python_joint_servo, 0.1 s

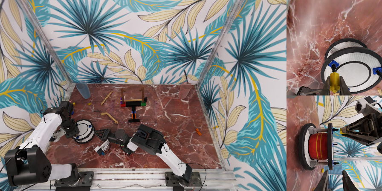R joints 62 137 62 75 -13 -91, 239 217 92, 27 96 0, 0 0 100, 26. L joints 7 78 59 -70 0 -115, 219 330 123, 0 0 -100, 85 53 0, 15. Camera -110 -60 911, 63 -2 -78, 0 -100 2
right.servo_j([1.074, 2.386, 1.085, 1.306, -0.219, -1.589])
right.gripper.move(0.026)
left.servo_j([0.116, 1.367, 1.032, -1.226, 0.007, -2.009])
left.gripper.move(0.015)

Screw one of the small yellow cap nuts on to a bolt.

left.servo_j([0.122, 1.368, 1.011, -1.212, 0.002, -2.003])
left.gripper.move(0.000)
